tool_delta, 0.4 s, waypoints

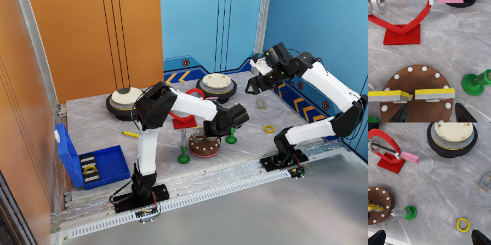R 294 654 1103, -39 72 57, 83 1 56, 94. L 118 800 1016, -11 64 76, 99 -1 15, 54. Camera 920, 0 60 80, 100 0 0

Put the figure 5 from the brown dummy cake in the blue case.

R500500500 L509505515502500498500
